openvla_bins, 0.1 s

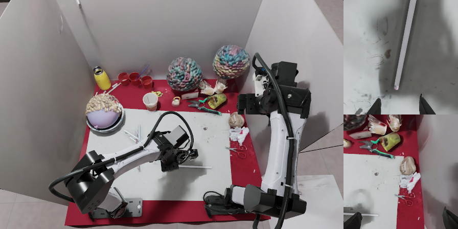R 279 -30 731, 1 1 100, 100 -1 -1, 92. L 3 207 891, 20 48 85, 13 85 -51, 42. Camera 931, -1 -49 -87

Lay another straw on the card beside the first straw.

128 128 128 128 128 128 255 124 124 125 129 118 107 117
